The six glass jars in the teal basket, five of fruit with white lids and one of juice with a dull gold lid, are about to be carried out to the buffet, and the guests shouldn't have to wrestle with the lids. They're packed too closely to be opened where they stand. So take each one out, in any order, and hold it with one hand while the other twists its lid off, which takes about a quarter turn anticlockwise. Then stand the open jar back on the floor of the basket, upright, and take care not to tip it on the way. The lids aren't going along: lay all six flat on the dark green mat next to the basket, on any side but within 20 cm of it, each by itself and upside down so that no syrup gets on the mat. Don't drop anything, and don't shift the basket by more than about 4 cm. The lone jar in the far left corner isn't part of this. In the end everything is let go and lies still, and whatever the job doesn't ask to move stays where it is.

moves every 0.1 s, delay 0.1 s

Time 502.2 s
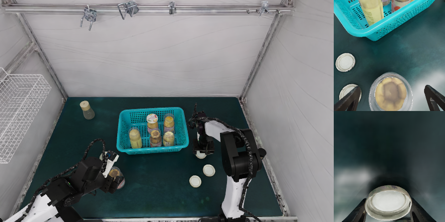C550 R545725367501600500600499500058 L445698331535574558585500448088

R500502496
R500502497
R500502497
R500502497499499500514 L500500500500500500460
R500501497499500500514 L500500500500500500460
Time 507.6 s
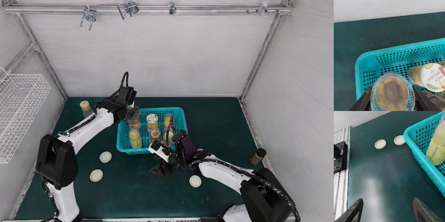C550 R482698337415553506520523595071 L458686402506577564600500491053

R470492495518486520500 L505487519514496495490
R471492495517486520500 L505493519513496495490
R469497491518484521500 L505497518511497496490
R466499490519482523500 L505499517511497497490
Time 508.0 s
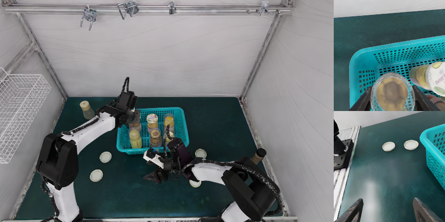C550 R476704334411545500509517598071 L458691402506576565600499492053

R473492493517485520500 L506492517511498497490
R472487495518486521500 L505488517511498496490
R468480499519486522500 L505485518512498496490
R471488498515488518500 L504490515510498497490
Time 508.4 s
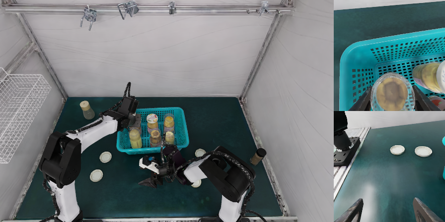C550 R469710331407535492494509599071 L458697402505576565600500492053

R477492499511491514500 L503499511507498498490
R485485504508496511500 L501509505502498500490
R489483508505500508500 L499519500498499501490
R491481508505500507500 L498519498497499501520
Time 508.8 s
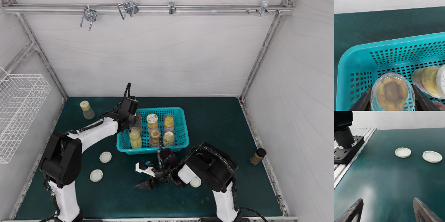C550 R465714331406532488489506599071 L458697403505574568600499493055

R492482507504500507500 L498519498496499501520
R493483506504500506500 L498515498496499501516
R493483506504500506500 L499506499497499501500
R493483506504500506500 L498489498499500500500
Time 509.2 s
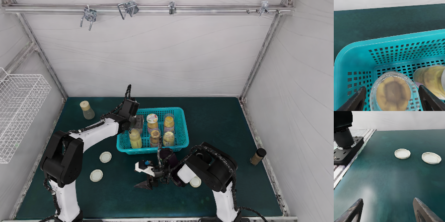C550 R464714331406532488489506599071 L458700403505574567600499493072

R493483506504500506500 L498474496500500500500
R493483506504500506500 L498466496501500499500
R493484505504500506500 L496453491
R495487503503500505500 L494443486501500499500
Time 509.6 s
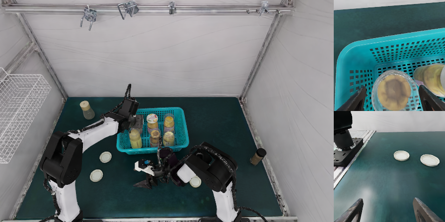C550 R463711332405529489489503599071 L457695402504575566600500493072

R498491502502500503500 L494447486
R499494501 L496448484500500500508
R499495501 L497452480499500500508
R499495501 L497466482498500501505
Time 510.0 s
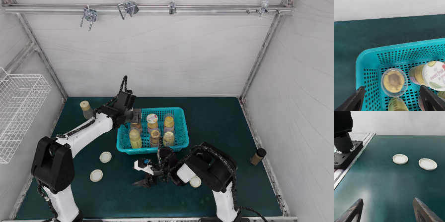C550 R463711332405529489489503599071 L457683399505574567600499493080

R499495501 L510481492497502502500
R499495501 L521496502495503503500
R499495501 L522502505495503503500
R499495501 L528511508494503504500
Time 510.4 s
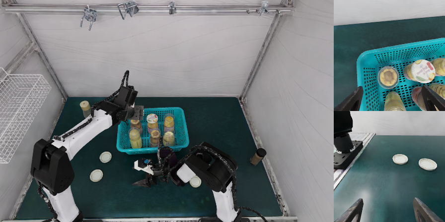C550 R463711332405528489489503599071 L463677400508574567599499489080

R499496501 L529514508493503504500
R500496501 L532507512495504503500
R500497501 L535505512496505503500
R500497500 L533505509495506503500
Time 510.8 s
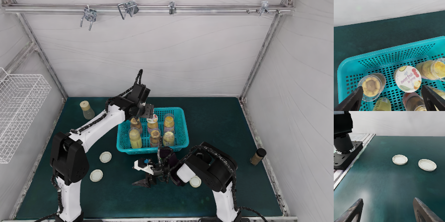C550 R463710332405528489489502599071 L474680404510577563599501484080

R500497500 L526505506495505503500
R500497500 L520508503498505501500
R500497500 L515509501501504500500
R500497500 L507503497504503498500
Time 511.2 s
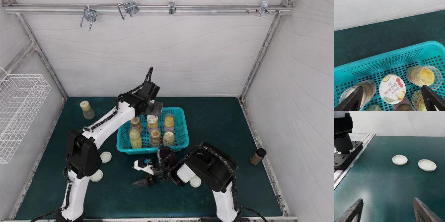C550 R463710332405528489489502599071 L482681407512577563598501480080

R500497500 L503497495505503497500
R500497500 L499487494506502496500
R500497500 L500475499507502496500
R500497500 L502471502507501496500
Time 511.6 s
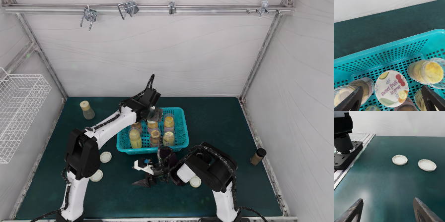C550 R463710332405528489489502599071 L481687405512578562598501479080

R500498500 L501480503505501497500
L500489501503501499500
L499492501502501500500
L498494501
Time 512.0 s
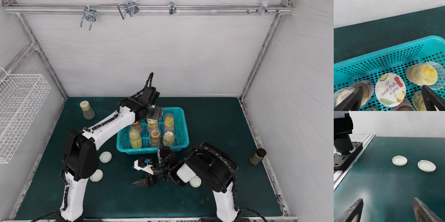C550 R463710332405528489489502599071 L482686405514576564598500479080

L498494500
L498494500
L499494500
L498493500
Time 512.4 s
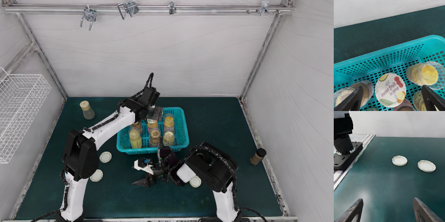C550 R463710332404528489489502599071 L482686405513576564598501479080

L498492501
L498492501
L498492500
L499492500
L499492500
L498492500
L498492501
L498492500
L499492500
L499492500
L498492500
L498492500
L498492500
L498492500
L498492500
L499492500
L499492500
L499493500
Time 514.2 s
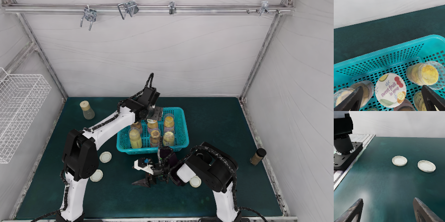C550 R463710332404528489489502599071 L482686405514576564598501478080

L499492500
L500492500
L500492500
L498498499500500500500
L496504498499500501500
L497512499
L499517500
L500515501
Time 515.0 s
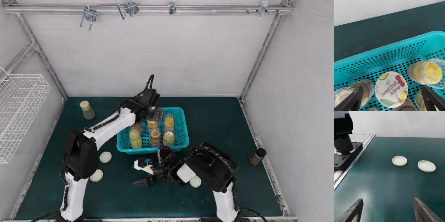C550 R463710332404528489489502599071 L481690404512577562597502478080

L501512503
L501511503
L501509503
L501508502
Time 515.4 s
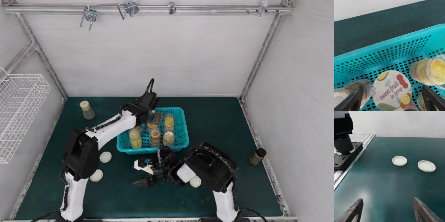C550 R462710332404528489489502599071 L481694404513577562597502477080

L500507501
L500508501
L499506500
L500503501
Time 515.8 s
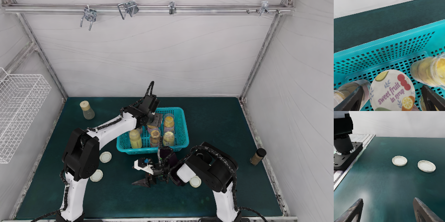C550 R462710332404528489489502599071 L481698404513577562597502477080

L501501500
hold
hold
L500497501
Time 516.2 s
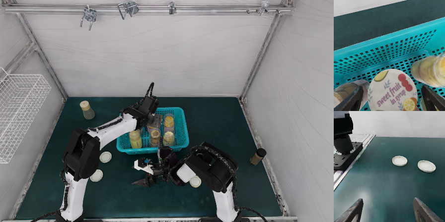C550 R463710332404528489489502599071 L481699404513577562597502477080

L500497501
L500497501
L500497500
L500497500
L500497500
L500497501
L499497501
L500497500
L500497500
L500497500
L500497500
L500497500
L500497500
L500497500
L500497500
L500497500
L500497501
L500497501
L500497500
L500497500
L500497501
L500498500
R500500500500500500512 L500497500500499500460
R500500500500500500512 L500497500500499500460
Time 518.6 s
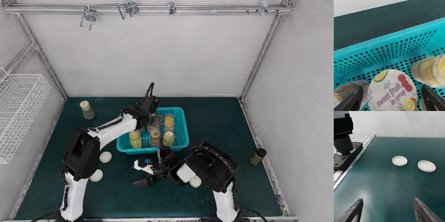C550 R463710332404527489489502599076 L481698404513577563597502477063

R500500500500500500507 L499498501500499500476
L499497501500499500481
L499497501500499500481
L500497501500500500481
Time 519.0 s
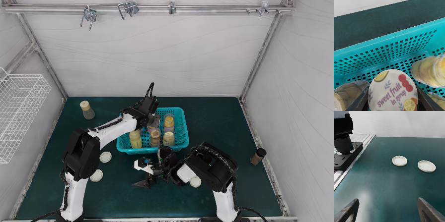C550 R463710332404527489489502599082 L481698404513577563597502477058

L501483504503499498490
L503468508506499496490
L505454511509498495490
L504448510508499495490
L504443510509499495490
L503433509509502495490
L503425505509505495490
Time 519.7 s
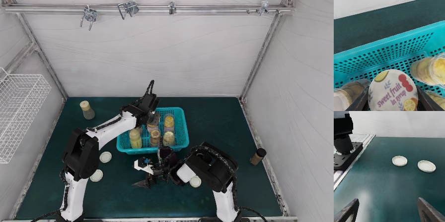C550 R463710332404527489489502599082 L481694404512578562597503477058

L503423504509507495490
L502418503511509494490
L501417503512511494490
L501417502512513494490
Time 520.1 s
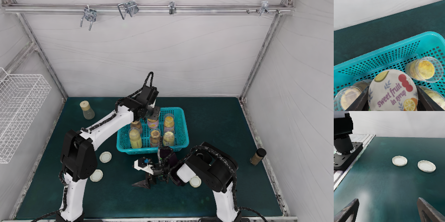C550 R463710332404527489489502599082 L482680404518576562595502470058

L502429503511511494490
L504437504509513495490
L506444505507516497490
L504440499508518496490
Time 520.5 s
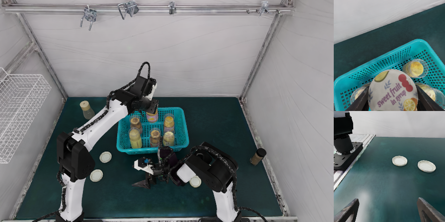C550 R463710332404527489489502599082 L481667403526575561591501459058

L502441494509518495490
L498451487508518496490
L499459485506514497490
L496452476510517495490
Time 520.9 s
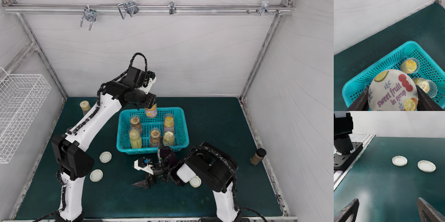C550 R463710332404527489489502599082 L480661401534575556585502447058

L493446468513519493490
L491446465514520492490
L491452466514521492490
L494462469512521492490
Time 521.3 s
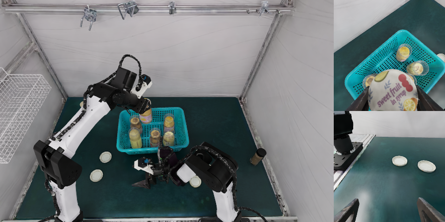C550 R463710332404527489489502599082 L473654388543574551575502434058

L494475467509522494490
L500478477508518494490
L499479474507519494490
L498480469506520494490
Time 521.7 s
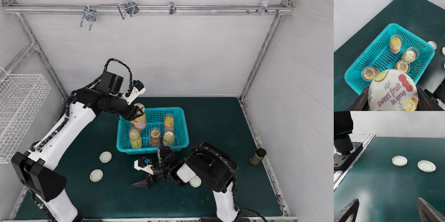C550 R463710332404527489489502599082 L469655379550575544564502423058

L493483461505522495490
L497482469505518495490
L497482467505519494490
L497485465504521494490
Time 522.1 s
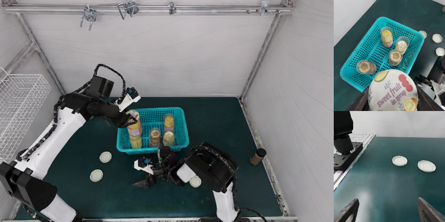C550 R463710332404527489489502599082 L465654370554575537554502416058

L493489458502523495490
L491489454501524495490
L492489451500524494490
L493490449500525494490
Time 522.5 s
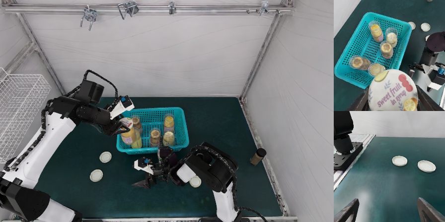C550 R463710332404527489489502599082 L458655357559577526538502407058

L493494448499526494490
L493498448499527493490
L495499453498524492490
L496507457498525492490
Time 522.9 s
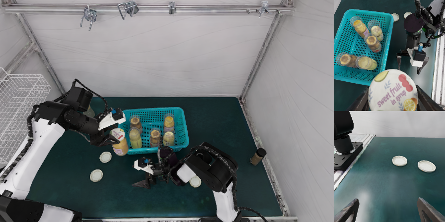C550 R463710332404527489489502599082 L451657345561578513519502402058

L498513460498527491490
L502511468498523490490
L504517472498522490490
L505520476498522489490
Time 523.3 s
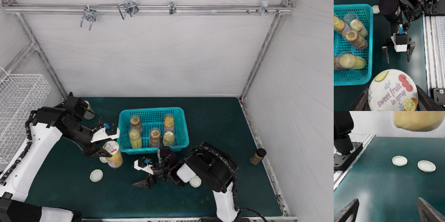C550 R463710332404527489489502599082 L448664338561579502502501400058

L506521478497520489490
L505524483497519489490
L506527487497518490490
L505532490497518490490
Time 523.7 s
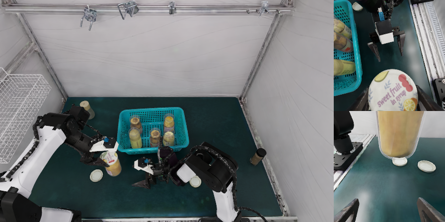C550 R463710332404527489489502599082 L446675333560579491483502401058

L507523494497514490490
L506524494497512491490
L506527492495511492490
L506526491493509493490
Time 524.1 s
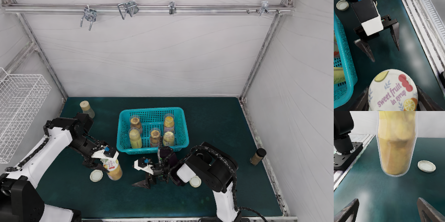C550 R463710332404527489489502599082 L445686332559579485469505405058

L506526490491508494490
L507523490492508494490
R495500499498498502500 L507518489492506494490
R490500498497497503500 L507513488490505495490
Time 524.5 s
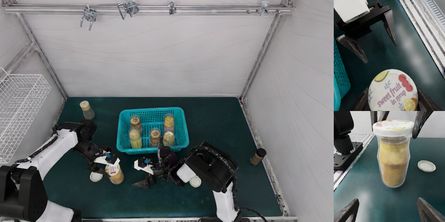C550 R462710332404527489489502599082 L445695332558579479462504408058

R475502496496493507500 L505509489490502496490
R462505494496489510500 L504509489490501497490
R466503496497490509500 L504506487490500497490
R466502495498490510500 L504507487489500497490
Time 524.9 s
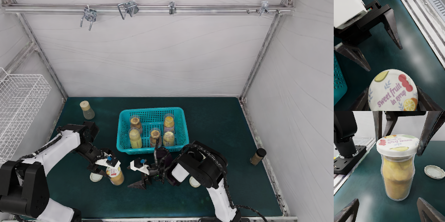C550 R454712330404521480480505598082 L444699332557580478460504409058

R464500495498489511500 L504508487489500497490
R469501497498491509500 L504507487489500497490
R477505496498493506500 L504507486489500497490
R484504494498494504500 L503507487489500498490
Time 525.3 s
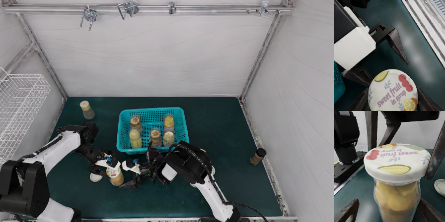C550 R445713330405512472472504596083 L444699332557579478460504409058

R488504495498496502460 L503507487489500498490
R491506497499497501460 L503507487489500498490
R498505496498502499477 L504503491491492497490
R499504498499506499483 L505500495492485497490
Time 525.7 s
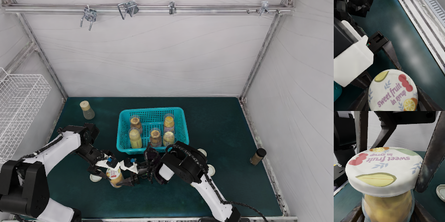C550 R443713331405510471472503596061 L445699330558578478462502408058

R499499499499509500482 L505499495492477496490
R498495501499512500482 L505499497492472496490
R498497502499513500490 L505498499492469495490
R498499504498513499490 L505497501492467495490
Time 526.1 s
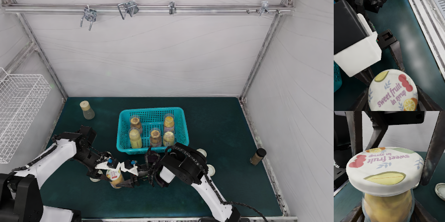C550 R443713329403510478478502598061 L445699329561578490480503402058

R498501506498513499490 L505497502492467495490
R499502507498514499490 L505496503492467495490
R499504507498514499490 L505495503492468495490
R501505507499515498490 L504495504493468495490
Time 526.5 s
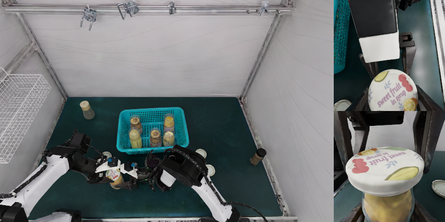C550 R443713329401510487487503599061 L445699329562578510511503401058

R501507508499515498490 L504495505493468495490
R502508509500515497490 L504494506494468495490
R500507511501515498490 L504494507494468495490
R499506513501516498490 L504493508495468495490
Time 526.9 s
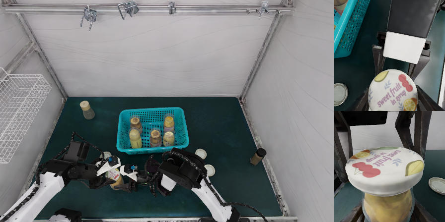C550 R443713328400509496496503600061 L444699328555579528542503409058

R498505510501513498490 L502494509496467495490
R497504507501511498490 L501494510497467495490
R497505506501509498490 L501487505496479496490
R498505506501507498490 L499482500494490498490
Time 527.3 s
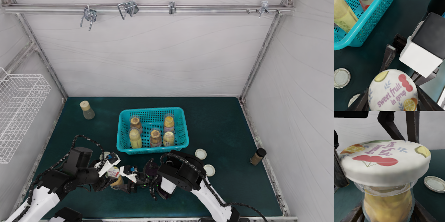C550 R442713329400509503503502600061 L445696329550576541561503421058

R499505506500505498490 L497486499493495500490
R500505506500504498490 L494483499497499497490
R500505506500504498490 L490489497498502494490
R500505506500504498490 L490490495499504492490
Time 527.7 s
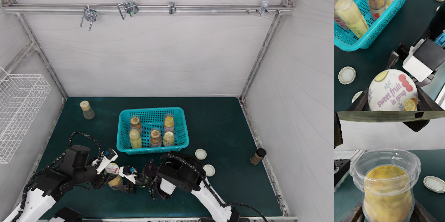C550 R442713329400509503504502600061 L441691331549575545567501426058

R500505506500504498490 L498491493499507493490
R500505506500504498531 L504491493500508494490
R500505506500504498531 L505492495500506494490
R500504505500503498524 L502491497500503494490
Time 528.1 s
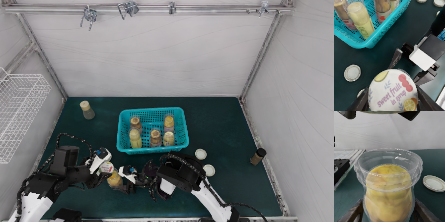C550 R442714330401511507507502600090 L439688331552570548566502425058

L501491498500502495490
L501491498500502495490
R499497499 L501492499500502495490
R499496498 L502493498499503495490
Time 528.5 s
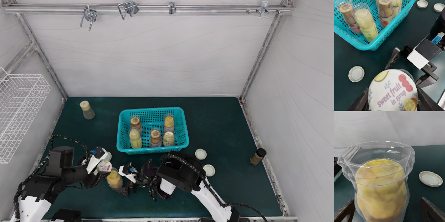C550 R442715331401512508509502600091 L438686331553567552567504426058

R499496498 L504495498498503496490
R499496498 L506496497497504496490
R499496498 L506497497497504497490
R499496498 L506497497497504497490
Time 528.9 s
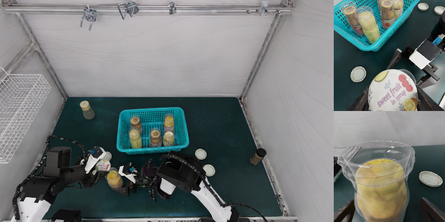C550 R442715331401512508509502600091 L437685332554566552567504426058

R499496498 L506497497497503497490
R499496498 L506497497497503497490
R499496498 L505497497497503497490
R499496498 L505497497496503497490
R499497499 L506497497496503497490
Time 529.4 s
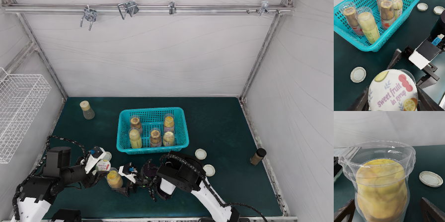C550 R442715331401512508508502600091 L437685331554566552567504426058

R499497499 L506497497497503497490
R499497500 L505497498497503497490
R499496500 L505497498497503497490
R499497500 L506497498497503497490
R500497501 L505497498497503497490
R500497501 L505497498497503497490
R500497501 L506497498497503497490
R500497501 L505497498497503497490
R500497501 L505497498497503497490
R500497501 L505497498497503497490
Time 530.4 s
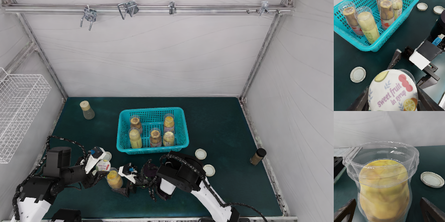C550 R442715330401512507507502600091 L437685331554566552567504426058

R500498501 L505497498497503497490
L505497498497503497490
L505497498497502497490
L504498498498501498490
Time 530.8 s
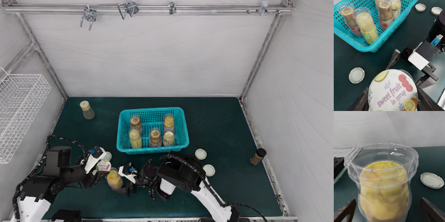C550 R442714330401511507507502600091 L438685331556566550566502425058

L502499499
L502500499
hold
R502497499500501500500 L504493504497497494490
R504494497 L506487510495494488490
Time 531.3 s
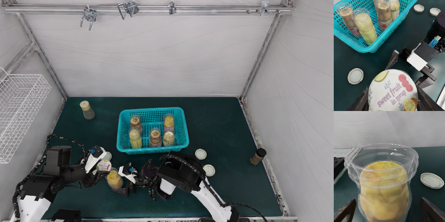C550 R442714330401511507507502600091 L439684331556566550566501425058

R516485499500505501500 L509479514493491482490
R526476501501508501500 L510474517493488478490
R531469501499509499500 L510469517493487475490
R530465502498509497500 L510467517492487474490
